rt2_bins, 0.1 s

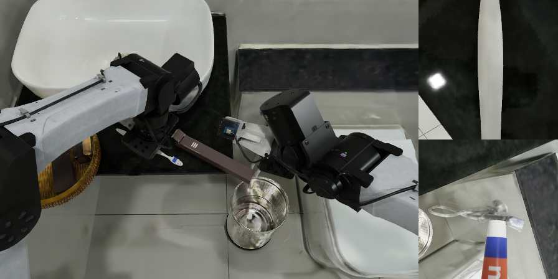R 314 -121 151, 65 15 -75, 75 -31 59, 16. L 337 119 72, 12 18 -98, 86 -52 1, 10. Camera 0 -2 701, 49 -1 -87, 0 -100 1

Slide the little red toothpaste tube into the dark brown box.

0 128 118 133 117 125 138 223 128 128 123 128 128 128 238
